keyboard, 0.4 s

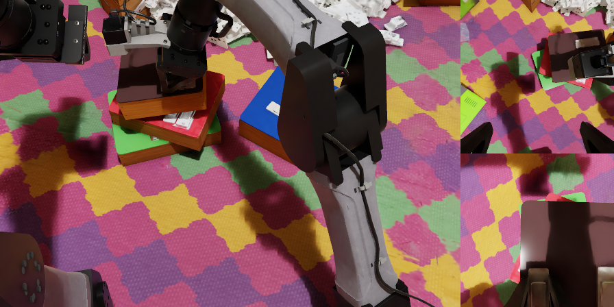R -98 533 478, -38 93 -4, -9 1 100, 21. L -229 398 407, 3 89 46, 100 -1 -5, 92. Camera 710, 0 84 54, 100 0 0

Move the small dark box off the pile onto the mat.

R> a1 x21
